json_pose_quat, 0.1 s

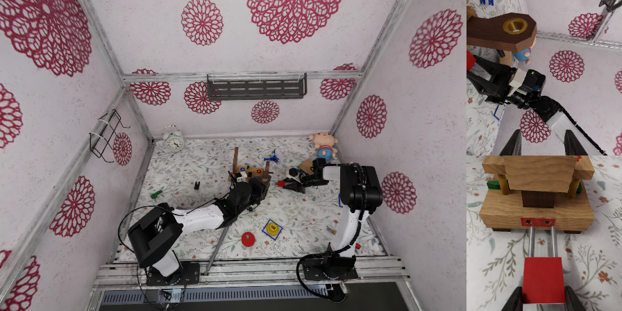R 379 -205 40, 20 83 -52, 98 -20 6, 32. L 288 -79 219, 66 -73 -17, 18 -6 98, 36. Camera -133 65 891, 64 -1 -77, -3 -100 -1
{"right": {"position": [0.379, -0.205, 0.040], "rotation": [0.289, -0.668, -0.562, -0.394], "gripper": 0.032}, "left": {"position": [0.288, -0.079, 0.219], "rotation": [0.613, 0.699, 0.308, 0.204], "gripper": 0.036}}

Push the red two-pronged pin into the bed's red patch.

{"right": {"position": [0.375, -0.203, 0.033], "rotation": [0.310, -0.669, -0.550, -0.392], "gripper": 0.000}}
